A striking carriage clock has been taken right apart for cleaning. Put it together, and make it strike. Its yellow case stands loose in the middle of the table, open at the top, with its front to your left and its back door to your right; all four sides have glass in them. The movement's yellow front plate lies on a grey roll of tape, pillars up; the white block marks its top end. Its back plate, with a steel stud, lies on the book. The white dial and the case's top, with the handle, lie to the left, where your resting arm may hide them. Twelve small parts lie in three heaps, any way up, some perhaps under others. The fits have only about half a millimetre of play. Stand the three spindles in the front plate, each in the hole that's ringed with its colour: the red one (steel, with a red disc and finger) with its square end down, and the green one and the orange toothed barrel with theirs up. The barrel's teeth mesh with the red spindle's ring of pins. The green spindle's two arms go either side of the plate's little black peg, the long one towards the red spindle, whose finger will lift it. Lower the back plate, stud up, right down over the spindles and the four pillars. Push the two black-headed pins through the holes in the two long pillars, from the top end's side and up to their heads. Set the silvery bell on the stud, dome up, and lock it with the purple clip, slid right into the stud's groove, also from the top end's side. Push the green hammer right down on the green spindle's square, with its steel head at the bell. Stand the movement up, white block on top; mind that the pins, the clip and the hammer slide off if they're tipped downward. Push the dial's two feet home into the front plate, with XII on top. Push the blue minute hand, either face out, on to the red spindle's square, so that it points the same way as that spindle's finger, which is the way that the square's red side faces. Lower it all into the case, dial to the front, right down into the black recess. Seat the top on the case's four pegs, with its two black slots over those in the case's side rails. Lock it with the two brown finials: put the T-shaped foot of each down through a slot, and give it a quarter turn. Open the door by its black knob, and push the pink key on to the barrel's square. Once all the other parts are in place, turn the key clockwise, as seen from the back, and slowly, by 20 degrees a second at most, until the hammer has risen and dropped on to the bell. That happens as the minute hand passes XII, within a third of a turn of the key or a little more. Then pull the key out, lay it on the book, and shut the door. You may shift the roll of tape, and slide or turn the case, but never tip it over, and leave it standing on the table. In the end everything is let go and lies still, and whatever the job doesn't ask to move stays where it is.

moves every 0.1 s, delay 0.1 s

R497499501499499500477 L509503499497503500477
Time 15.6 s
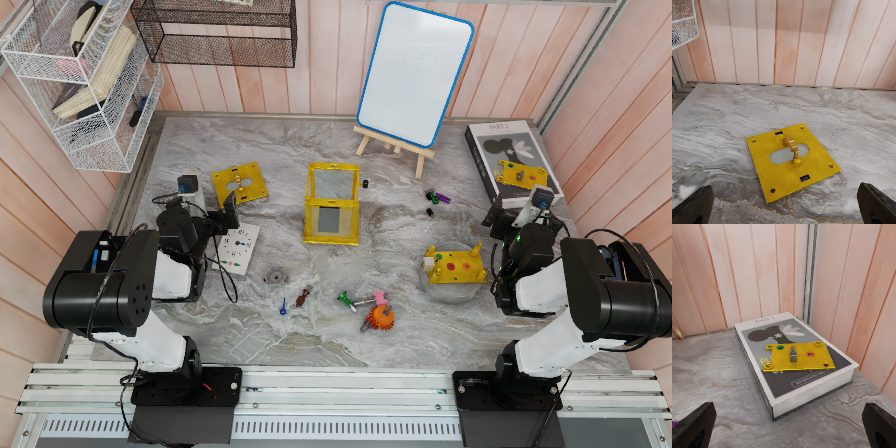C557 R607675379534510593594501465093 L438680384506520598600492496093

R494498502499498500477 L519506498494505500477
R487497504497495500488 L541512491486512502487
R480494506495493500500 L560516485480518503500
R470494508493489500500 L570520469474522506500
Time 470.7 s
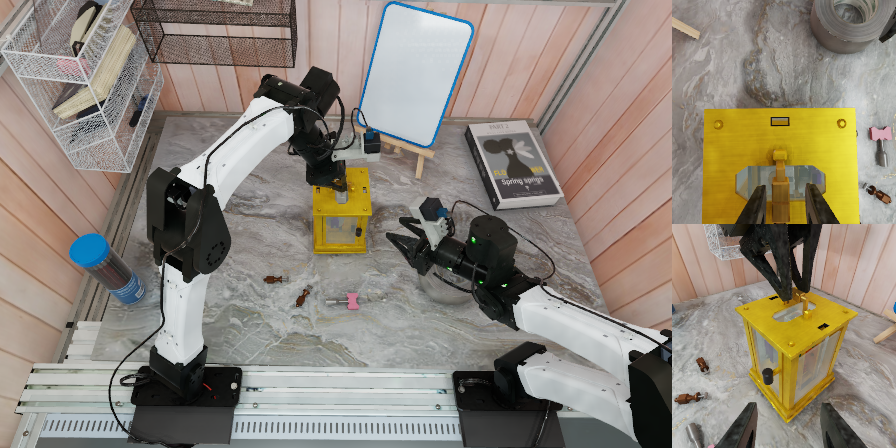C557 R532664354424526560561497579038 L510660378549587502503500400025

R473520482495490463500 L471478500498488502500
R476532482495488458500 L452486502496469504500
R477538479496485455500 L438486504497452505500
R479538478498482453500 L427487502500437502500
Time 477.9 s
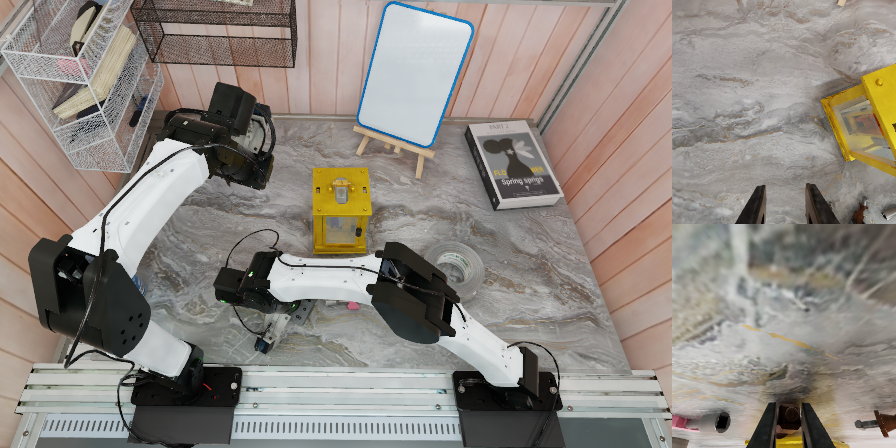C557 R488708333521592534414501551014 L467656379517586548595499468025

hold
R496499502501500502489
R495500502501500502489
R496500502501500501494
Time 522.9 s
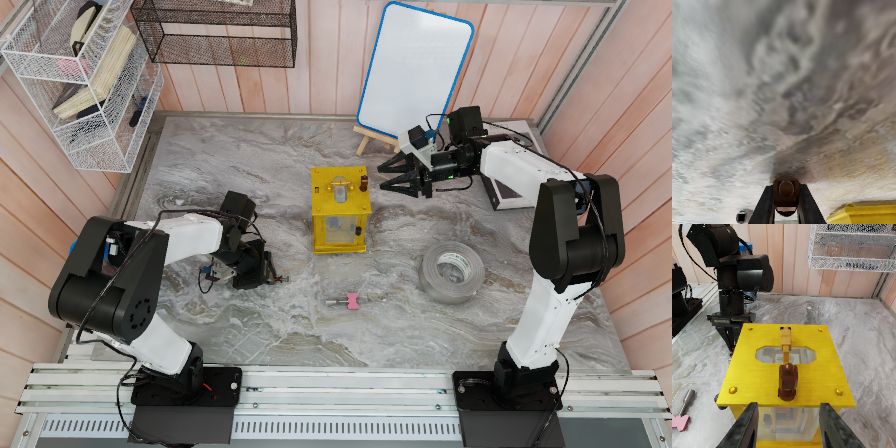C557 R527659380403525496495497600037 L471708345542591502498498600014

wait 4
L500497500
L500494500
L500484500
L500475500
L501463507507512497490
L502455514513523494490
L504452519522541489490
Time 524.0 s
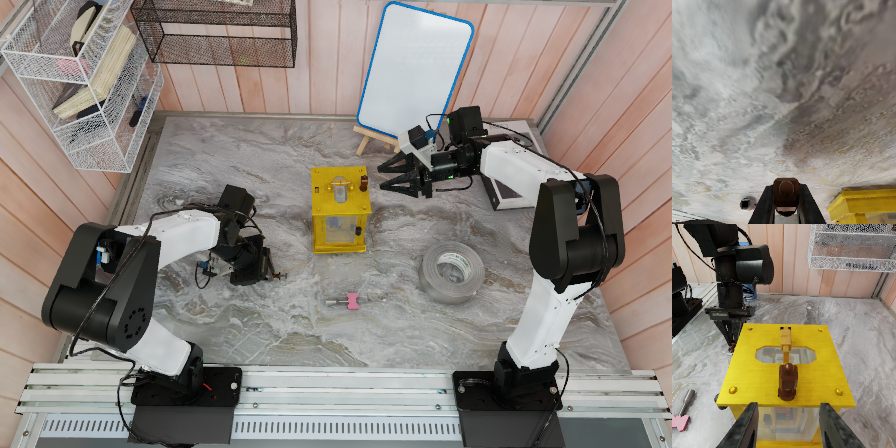C557 R527659380403525496495497600037 L470700347541591503505494600014

L506451520529554486490
L509450519536563484490
L511451518540567483490
L512452518545567482490
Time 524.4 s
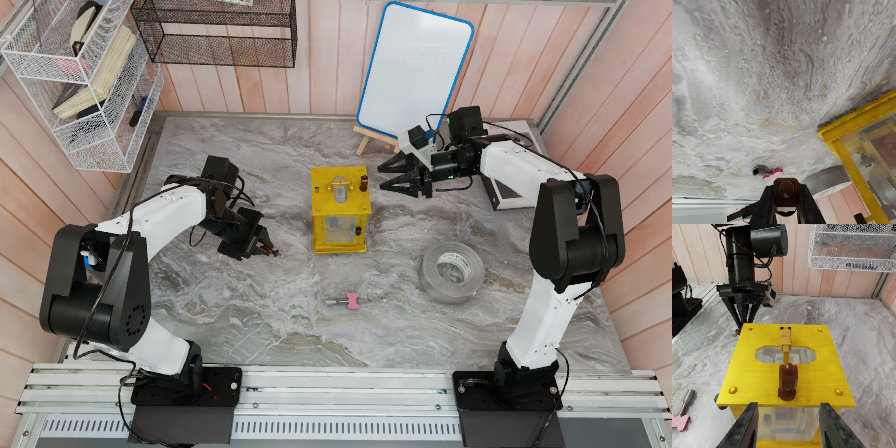C557 R527659380403525496495497600037 L471686356553584505551463578014

L513451519549566481490
L514449519554564481490
L514447520557561480490
L513445520561558480490
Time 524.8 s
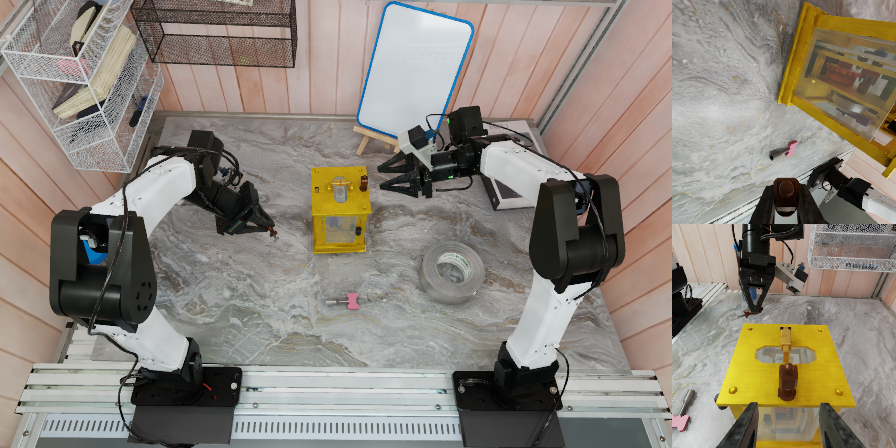C557 R527659380403525496495497600037 L472675362566575504572435523014

L513445521564555480490
L512444521567551480490
L512444521570548480490
L511443522572544481490
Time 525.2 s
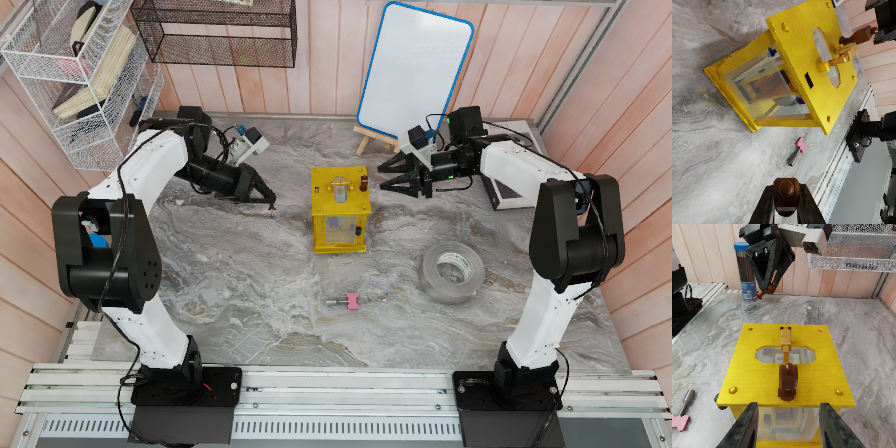C557 R527659380403525496495497600037 L474660371580560504549438439014

L511442522574541481490
L515452518564533483490
L518462513553526484490
L522478507534517487490
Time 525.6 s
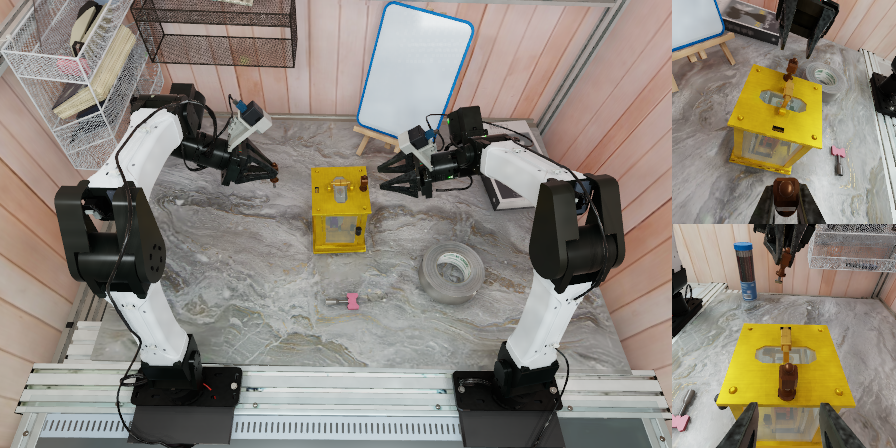C557 R527659380403525496495497600037 L476650377588547506518478404014

L524487507522510489490
L528494505513507491490
L527498504508504492490
L526495504507502492490
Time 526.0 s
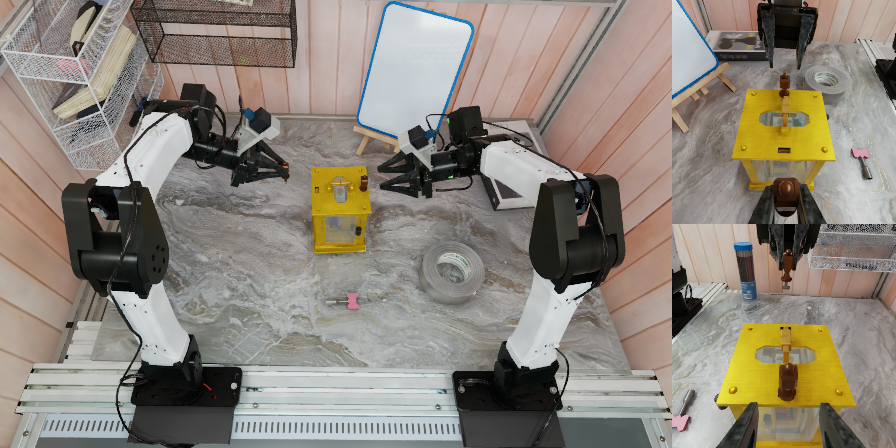C557 R527659380403525496495497600037 L483652378590543504507495400014

L525493505506501492490
L525490504507501493490
L525488505507501493490
L523489504507501494490
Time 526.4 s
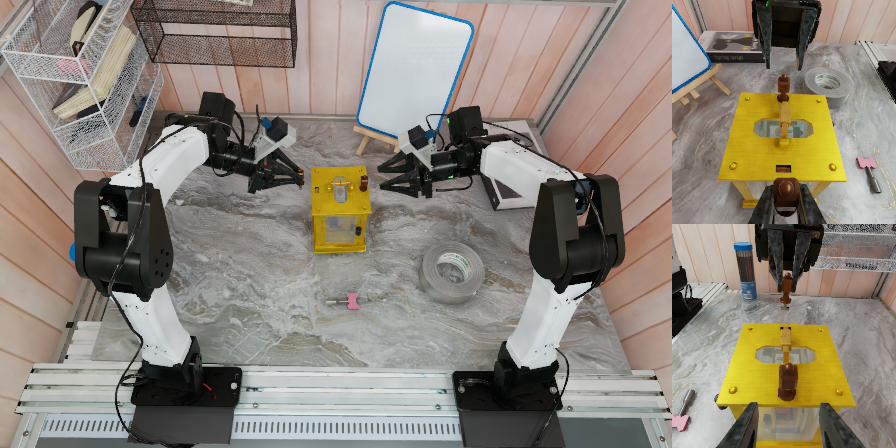C557 R527659380403525496495497600037 L490656378591541504506495400014

L521490504507501495490
L516488504507501495490
L513487504506501495490
L508485503506501496490
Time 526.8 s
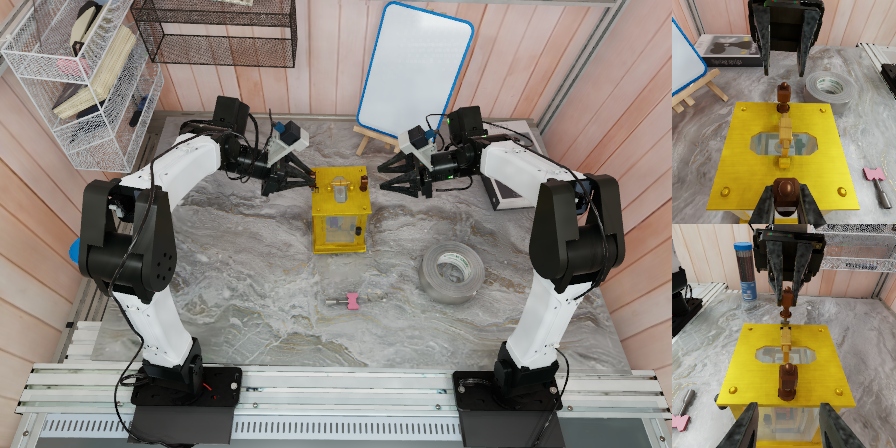C557 R527659380403525496495497600037 L495658379592539504506496400014

L506485501505501496490
L505486500505501496490
L505486499505501496490
L505487499505502496490
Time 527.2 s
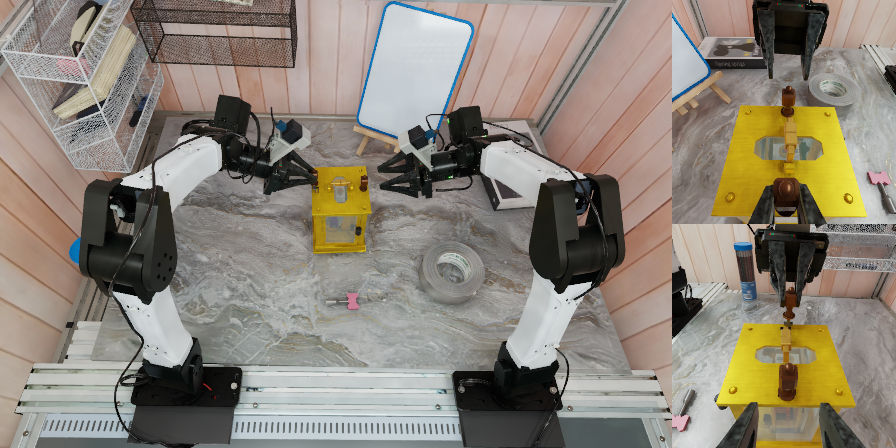C557 R527659380403525496495497600037 L495658379592539505507496400014

L504485498505502496490
L504485498505502497490
L503487498504502497490
L502491498502502497490
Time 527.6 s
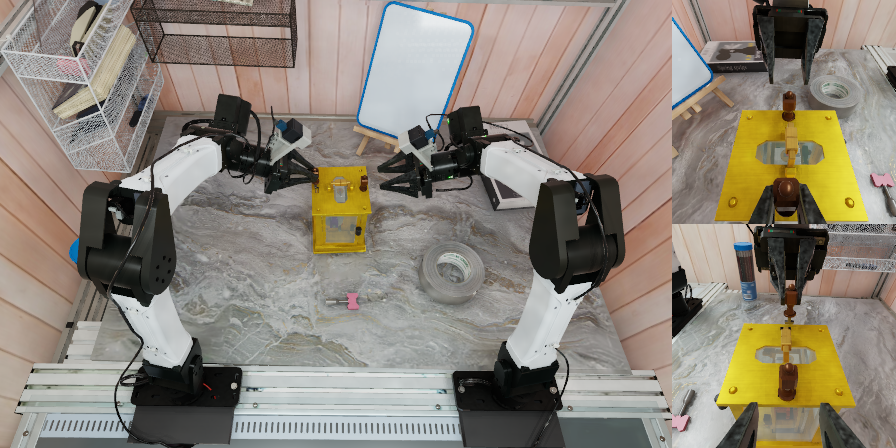C557 R527659380403525496495497600037 L496656379592538506507499400014

L502496499
hold
hold
hold
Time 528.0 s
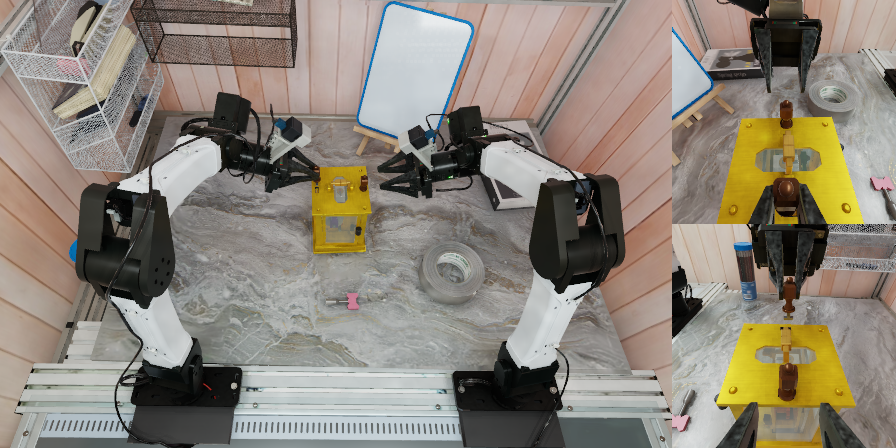C557 R527659380403525496495497600037 L496654379593536505506501400014

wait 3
L500502501
L499503501
L499505500
L500508499
L500510499
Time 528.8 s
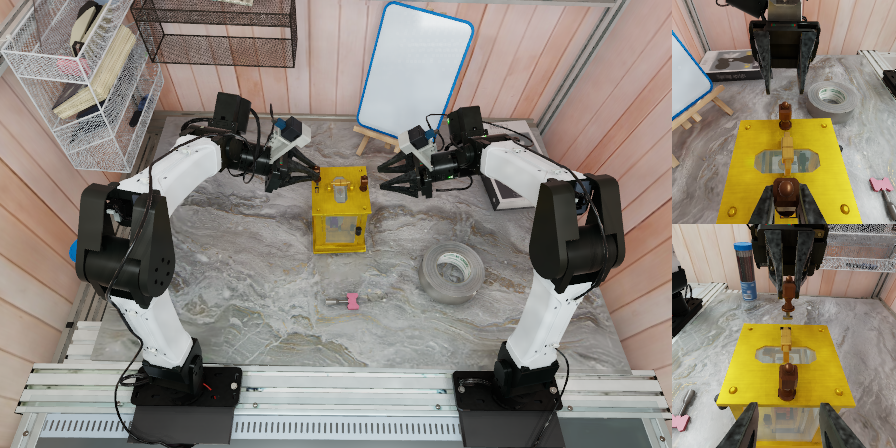C557 R527659380403525496495497600037 L496654379593536505505501400014

L500513499
L499513498
L499512498
L500511498
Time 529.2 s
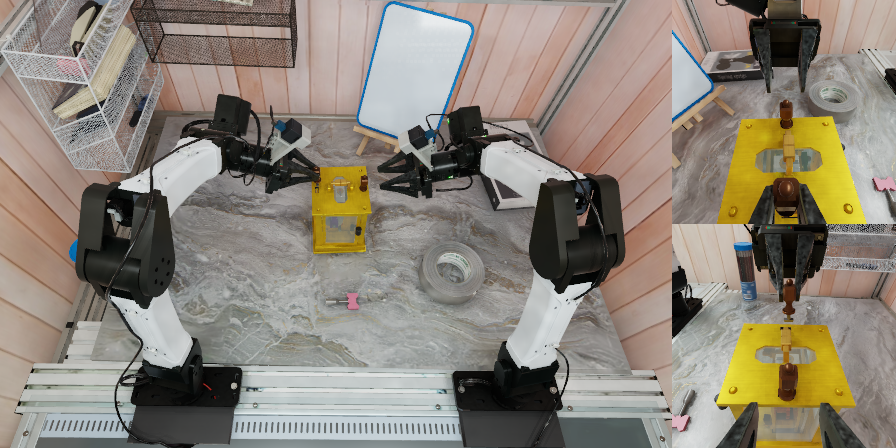C557 R527659380403525496495497600037 L496655379593535506505502400014

L500510498
L499509499
L499509498
L499509498
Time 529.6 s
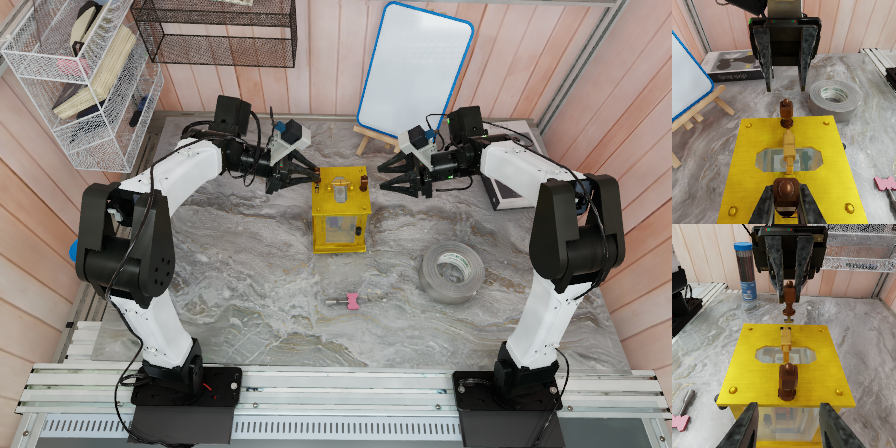C557 R527659380403525496495497600037 L496656379593535506505502400014

L500509498
L500506500
L500504500
L500503501
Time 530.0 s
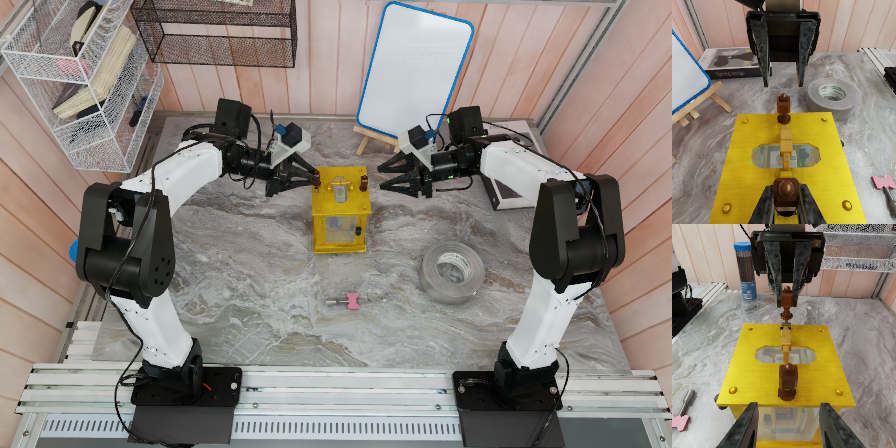C557 R527659380403525496495497600037 L496657378593536505505501400014

hold
hold
hold
hold
